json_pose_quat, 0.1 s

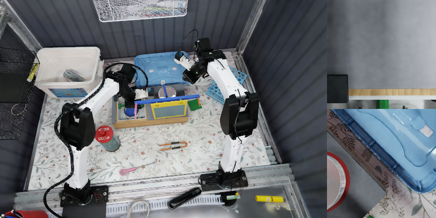R 470 -197 158, 35 36 -87, 71 -70 0, 25. L 397 45 65, 0 -34 -94, -100 1 0, 34. Camera -91 -49 923, 46 -3 -89, -10 -99 -2
{"right": {"position": [0.470, -0.197, 0.158], "rotation": [0.099, -0.891, -0.373, -0.239], "gripper": 0.025}, "left": {"position": [0.397, 0.045, 0.065], "rotation": [0.124, 0.694, -0.699, 0.122], "gripper": 0.034}}

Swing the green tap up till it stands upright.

{"right": {"rotation": [0.100, -0.891, -0.373, -0.239], "gripper": 0.024}, "left": {"position": [0.398, 0.044, 0.064], "rotation": [0.125, 0.695, -0.697, 0.123]}}
